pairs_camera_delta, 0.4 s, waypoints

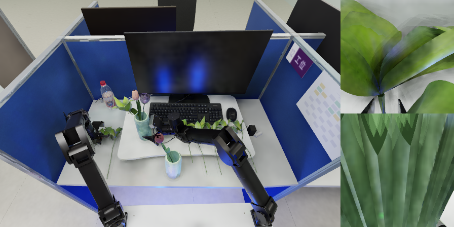R -133 95 903, -97 9 22, 8 -76 65, 72. L -416 171 963, 3 63 78, 100 2 -5, 24. Camera 854, -2 -64 -77

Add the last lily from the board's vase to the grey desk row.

R: grip=-7 | L: position x=+8 y=-43 z=-71 rotation rx=+24.0 ry=+9.0 rz=-3.5 grip=+1
